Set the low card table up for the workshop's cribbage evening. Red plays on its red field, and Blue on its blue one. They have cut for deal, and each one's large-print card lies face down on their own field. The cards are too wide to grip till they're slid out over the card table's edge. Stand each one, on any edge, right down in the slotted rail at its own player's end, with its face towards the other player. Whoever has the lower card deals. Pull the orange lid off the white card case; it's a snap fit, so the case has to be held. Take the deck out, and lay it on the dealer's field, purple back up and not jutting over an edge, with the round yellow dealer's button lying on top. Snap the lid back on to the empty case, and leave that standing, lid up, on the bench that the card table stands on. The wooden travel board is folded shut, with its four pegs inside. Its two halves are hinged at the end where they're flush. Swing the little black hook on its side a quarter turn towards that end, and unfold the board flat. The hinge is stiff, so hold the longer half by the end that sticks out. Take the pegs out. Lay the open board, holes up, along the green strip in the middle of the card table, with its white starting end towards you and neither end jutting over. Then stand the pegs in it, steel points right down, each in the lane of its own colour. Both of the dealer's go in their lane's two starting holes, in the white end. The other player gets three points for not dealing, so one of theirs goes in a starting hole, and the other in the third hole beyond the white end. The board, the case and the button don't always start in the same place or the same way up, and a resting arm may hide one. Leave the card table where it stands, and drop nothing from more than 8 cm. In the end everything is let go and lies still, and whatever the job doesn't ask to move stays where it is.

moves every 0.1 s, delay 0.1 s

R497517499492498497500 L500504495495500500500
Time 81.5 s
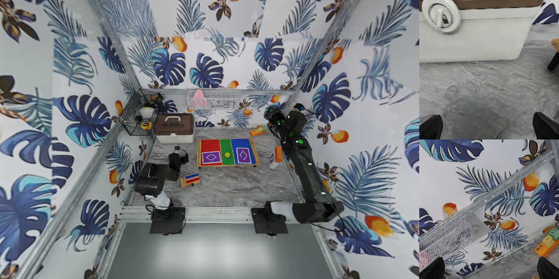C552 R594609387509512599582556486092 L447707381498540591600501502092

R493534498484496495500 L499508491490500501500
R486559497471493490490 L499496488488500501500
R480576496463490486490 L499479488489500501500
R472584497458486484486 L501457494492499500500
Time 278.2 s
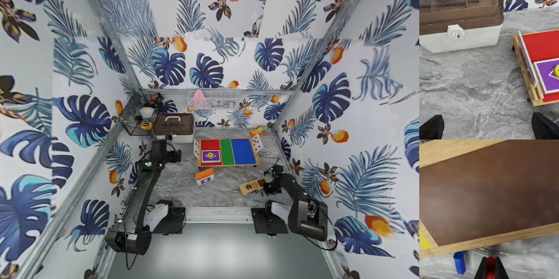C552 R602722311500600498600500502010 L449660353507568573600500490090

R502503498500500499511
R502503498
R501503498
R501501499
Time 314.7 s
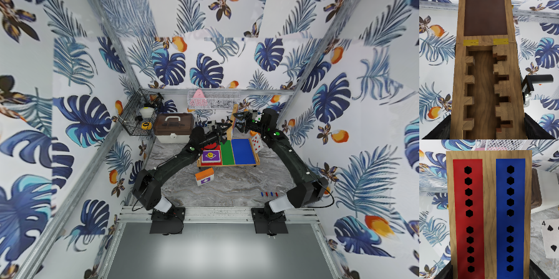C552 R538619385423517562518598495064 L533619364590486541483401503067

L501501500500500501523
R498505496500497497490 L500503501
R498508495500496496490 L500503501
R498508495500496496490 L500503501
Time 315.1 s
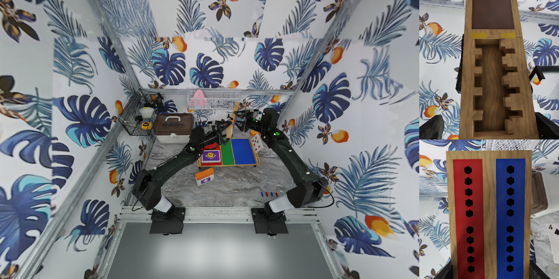C552 R538616386424514564514599496064 L533619364590485541482402504090

R498508495499497496490 L495504496501501502500
R499507496499497497490 L490504492501502502500
R500505497 L474507483501503502500
R500502498 L459503475502503501500
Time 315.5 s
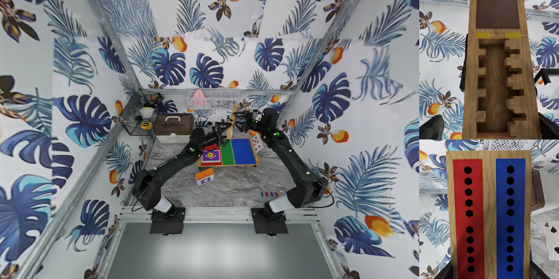C552 R538618385423516562517598496064 L533621363591487539484401505090

R502516500498499493490 L449500477502500500500
R503530500496499485490 L451499482502497499500
R506554500494497472490 L467510495504493507500
R508571502492496462490 L480524506505489516500
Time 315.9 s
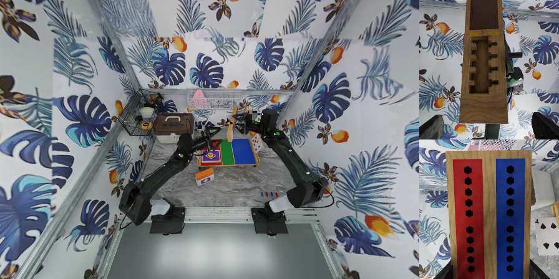C552 R538623384423523560526597495064 L518623357590487541485401503090

R511587506491494451490 L482540513511484531500
R514598508490493443490 L475554515516480544500
R514600508490492440490 L463557508521481555500
R515598507491492439490 L454557501525484563500
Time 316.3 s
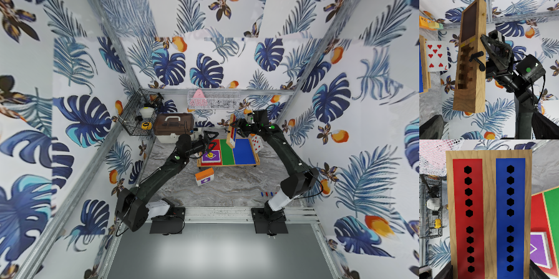C552 R540644388439558554564576492064 L513634358586507551513401492090

R514593508492492440490 L446554491525492568500
R514587511493492441490 L441552484524498572500
R507581513494493450490 L436549475521506573500
R502577513495494457490 L432547468517511574500
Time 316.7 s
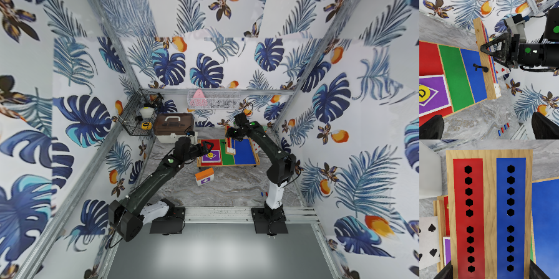C552 R539671392474586543595531497064 L500650355567540562567431472090

R501566507496496471490 L436537465513515567500
R499555503497498481490 L441527465510516560500
R503537498497500489490 L459511476508512540500
R506529494497501493490 L474499486507507523500
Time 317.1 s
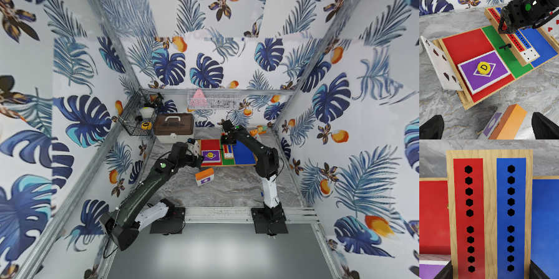C552 R536691395494592538600505503064 L482661344542566562587489452090

R506523493496501494490 L485495495505503512500
R506519492496501494490 L491493498503501506500
R505512494497501495490 L493492500502499504500
R505512494497501495490 L494492500502499502500
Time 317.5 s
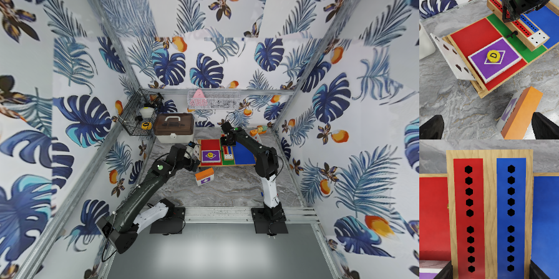C552 R536694395495593537600504503064 L480662343539568561585498448090

R505512494497501495490 L495492501502498502500
R505512494497501495490 L495493501502498501500
R505512494497501495490 L496493501
R504512494497501496490 L497496501
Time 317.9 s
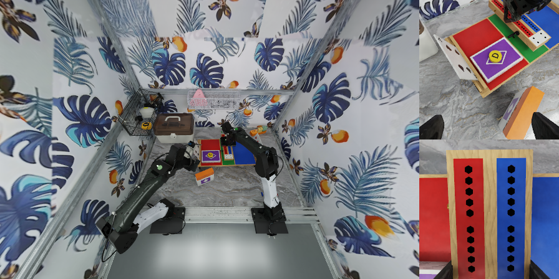C552 R537695395496593537600502503064 L479660343538568563586499449090

R503510495497501497490 L499497500
R503506496498501498490 L499498500
R502502498
R501499499
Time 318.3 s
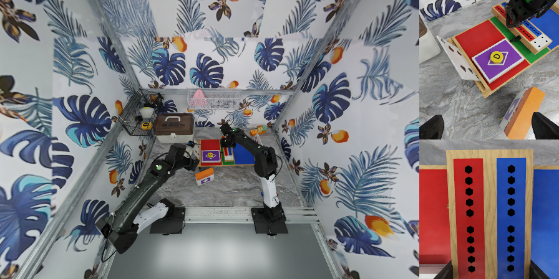C552 R538698394499594535600500503064 L479660343537568563586500449090

R500498499
R500498499
R500498500
R500498500
R500497500
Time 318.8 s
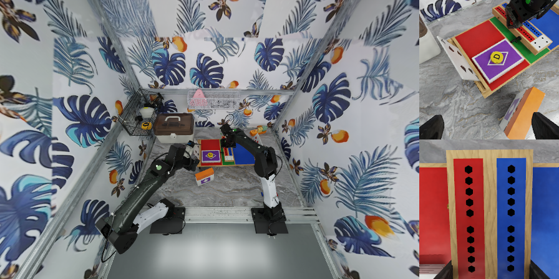C552 R538698393500594534600499502064 L479660343537568563586500449090

R499497500
R500497500
R500497500
R500498500
R500498500
R499497500
R499496501
R499496501
R499499502
R498501504502501501490
R498507503
R498513503502502500490
R498516501
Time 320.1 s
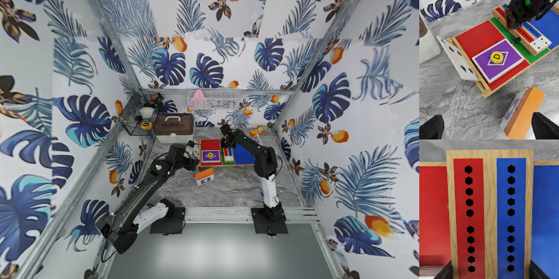C552 R538699393500594534600499502064 L479660343537568563586500449090

R498516502501501499490
R499517501
R500518501499500498490
R499518502
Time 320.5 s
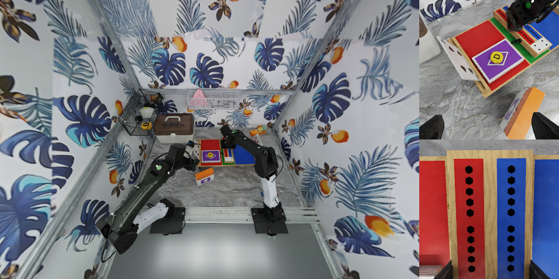C552 R538700392500594534600499502064 L479660343537568563586500449090

R499517504
R500516504
R501516504
R501516503
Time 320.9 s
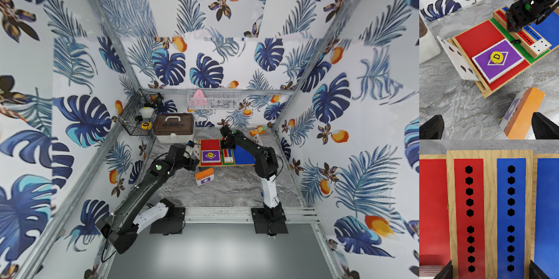C552 R538701392500594535600499502064 L479660343537568563586500449090

R501514502
R501509501
R501502500
R501502499
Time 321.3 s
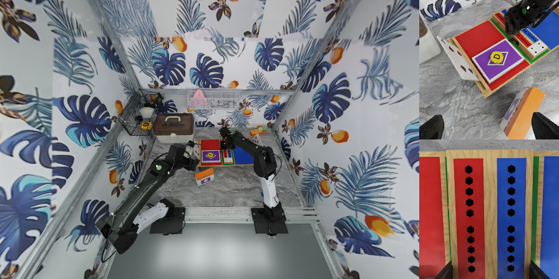C552 R537704393501594535600498502064 L479660343537568563586500449090

R501502499
R501502499
R501502499
R501502499
R501502499
R501502499
R501501499
R501501499
R501502498
R500501498
R500501498
R501501499
R501501499
R501501499
R500501498
R500501498
R501501499500500500517
R501501499500500500517
R501501499500500500515
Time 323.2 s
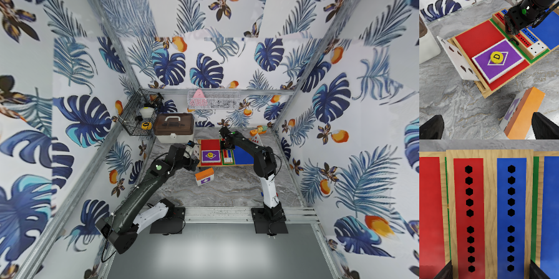C552 R538704393502594534600498502072 L479660343537568563586500449090

hold
R499497501
R499497501
R499497501
R500497501
R500497501
R500497501
R499497501
R499497501
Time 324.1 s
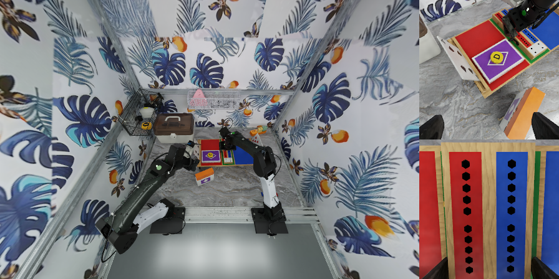C552 R538705392502594534600497502080 L479660343537568563586500449090

R500497501
R500498501
R500498501
R499498501
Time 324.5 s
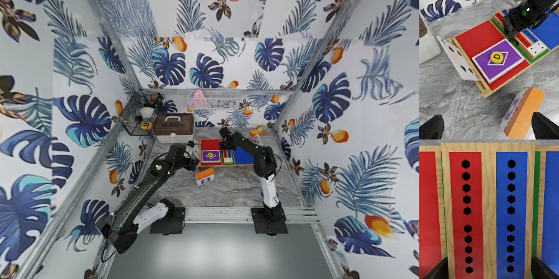C552 R538705392502594534600498502080 L479660343537568563586500449090

R499498501
R499498501
R500498501
R500498501
R499498501
R499498501
R499498501
R500498501
R500498501
R500498501
R499498501
R499498500
R499498501
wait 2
R503495495498501499500
R505491488496501498500
R508476481494501497500
R509461474493500496500
R506443476495500498500
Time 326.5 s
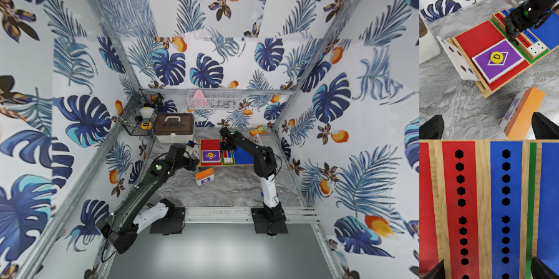C552 R539703390504595531600496501080 L479660343537568563586500449090

R503432479
R506444478498499502495
R510462474496498503495
R524490455489498502489
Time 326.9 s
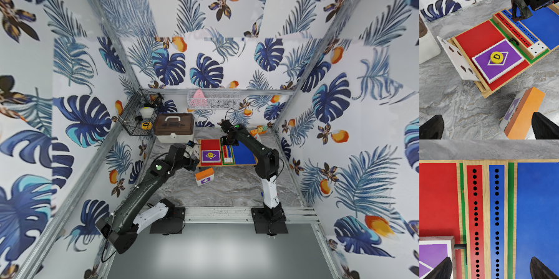C552 R539684387502594533600498502076 L479660343537568563586500449090

R533509443484497502491
R545522430479497500487
R549522428478497501491
R548520426479496501487
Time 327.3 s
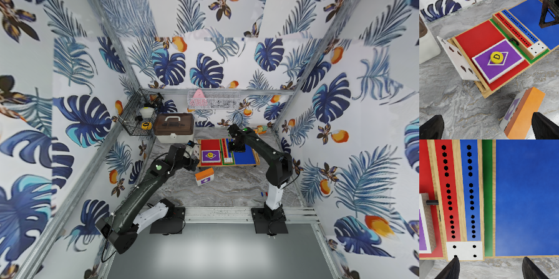C552 R551686370502598518600498502061 L479660343537568563586500449090

R548520424478496501491
R548520423478495501487
R549520423477494500492
R550521423478494500488
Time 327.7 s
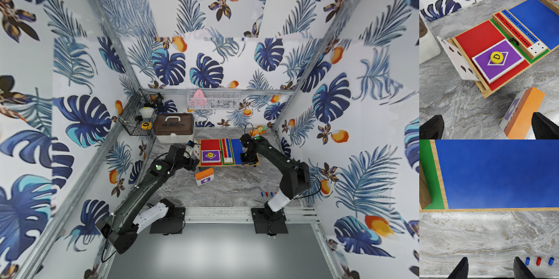C552 R568693347502600499600498502044 L479660343537568563586500449090

R549520423478493500491
R548523429480494501488
R545525435482495501492
R535535450486497501492
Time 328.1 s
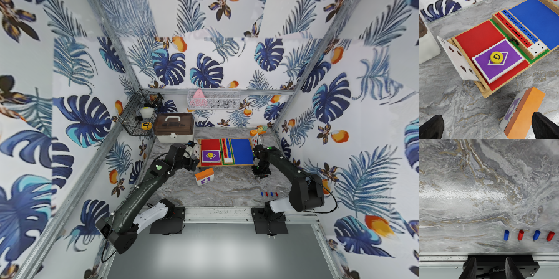C552 R585700326504598481600497503028 L479660343537568563586500449090

R526543463490498501500
R513539473491498502500
R505531477491499502500
R500518485492498502500
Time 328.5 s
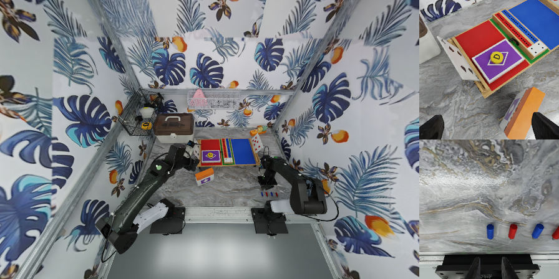C552 R594712313503596471600498501022 L479660343537568563586500449090

R499509489494499502500
R499503492495499501500
R499501490495499501500
R499501488494499501500
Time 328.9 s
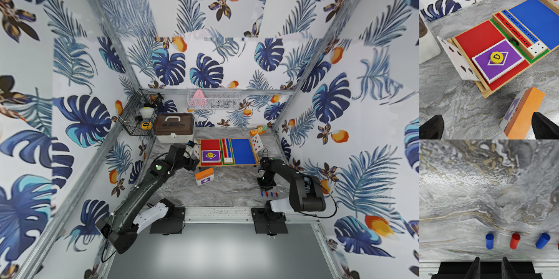C552 R594715313503595470600498502022 L479660343537568563586500449090

R499500488493499501500
R499500488493499501500
R499499490495499501500
R499499493497500501500
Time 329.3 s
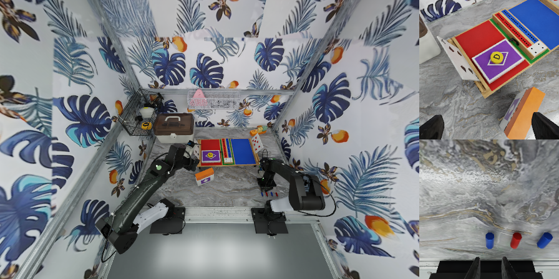C552 R594716312503594467600498502022 L479660343537568563586500449090

R499499495
R499499498
hold
hold
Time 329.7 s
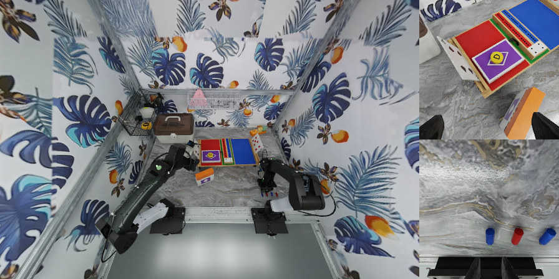C552 R594716310503594465600498503022 L479660343537568563586500449090

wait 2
R500504505502500500500
R499508509504500500500
R499516510504500500500
R499522510504500500500
R499522506502501500500
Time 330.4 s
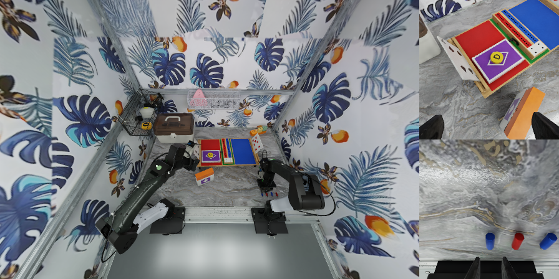C552 R594718311503594466600498503022 L479660343537568563586500449090

R499518504501501500500
R499511504501500500500
R499507503500500500500
R499504502
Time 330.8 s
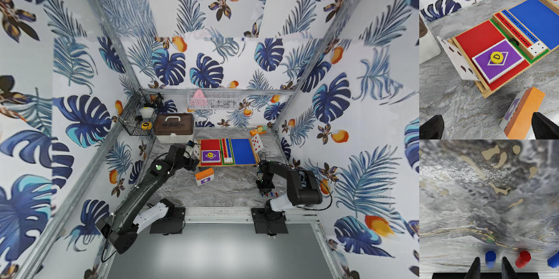C552 R594722310503593465600498503022 L479660343537568563586500449090

R500503502
R500503503
R499503502
R499503502
R499503503
R500503502
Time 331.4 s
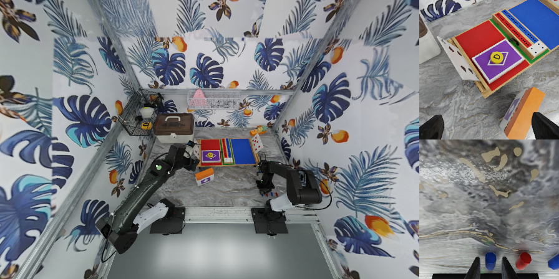C552 R594722310503593464600498503022 L479660343537568563586500449090

R500502502
hold
hold
hold
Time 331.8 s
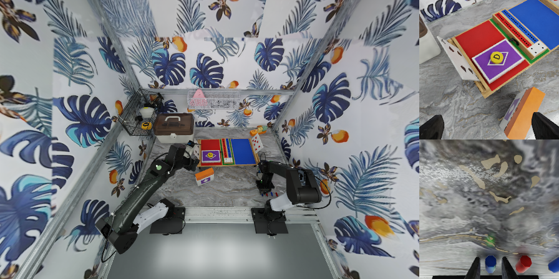C552 R594723310503593464600498503022 L479660343537568563586500449090

R500500501501501500478
R500500501501500500478
R500500501501500500492
R500500501500500500492
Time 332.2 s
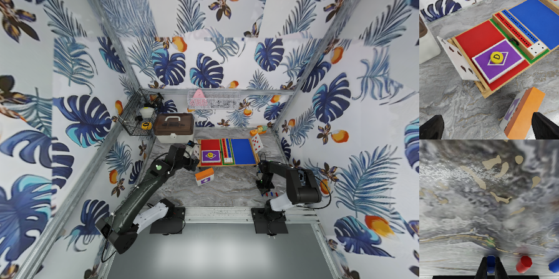C552 R594723310502593465600499503009 L479660343537568563586500449090

R500500501500500500492
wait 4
R498492498500501501492
R496485495499501502492
R486472513511500505492
R476460531524499508492
R461449560544495512492
R450444578556493514492
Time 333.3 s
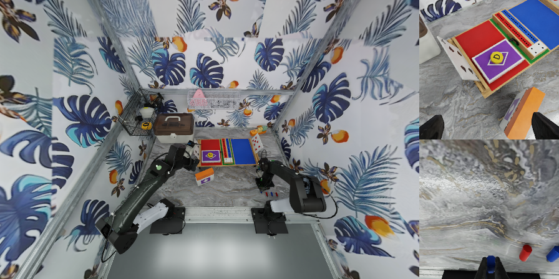C552 R588714319498599487600503506009 L479660343537568563586500449090

R443439582562491516492
R441433584565491518492
R446434575561492518492
R452437566556493517492
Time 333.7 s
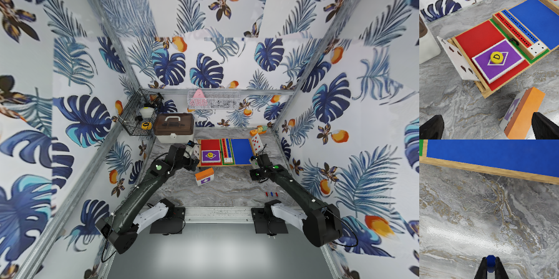C552 R573700337483591538597509522009 L479660343537568563586500449090

R458440557551494515492
R461439552549494515492
R465437546547495514492
R468435542545495514492
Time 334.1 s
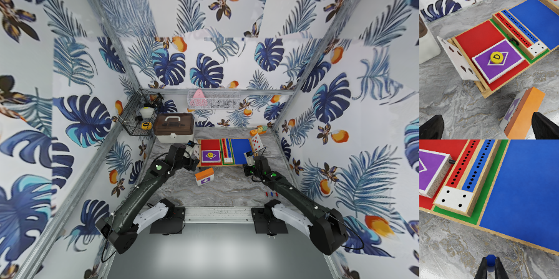C552 R559690351466562571593509537009 L479660343537568563586500449090

R471437538543496513492
R474440534541496512492
R475449532536496511492
R476453532532497510492
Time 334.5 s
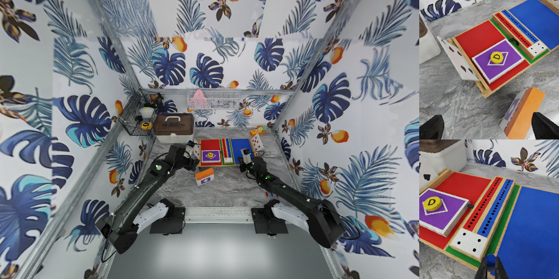C552 R552684359459540582590505543009 L479660343537568563586500449090

R476466536525498509492
R476476538520499507492
R480487534516499506492
R482490530515500506492
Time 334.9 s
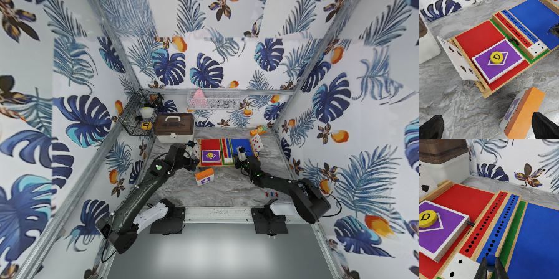C552 R546690369456532584589502546009 L479660343537568563586500449090

R488494520512500505492
R492499514508500503492
R494488510508500504492
R495486507507500503492
